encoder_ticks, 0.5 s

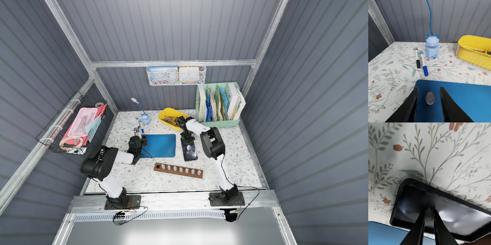R joints 30 131 105 -64 2 85, 387 -92 16, -1 -2 -100, -83 -56 2, 15. L joints -13 101 29 50 -18 -5, 423 255 75, 93 9 -36, 10 -100 -1, 41. Camera -130 -60 892, 63 -1 -77, -3 -100 -1
2384,3544,3240,1323,2067,3016,15,1897,3197,2381,2614,1844,1994,41

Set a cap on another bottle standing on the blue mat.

2390,3527,3211,1339,2055,3095,10,1897,3197,2381,2614,1844,1994,41
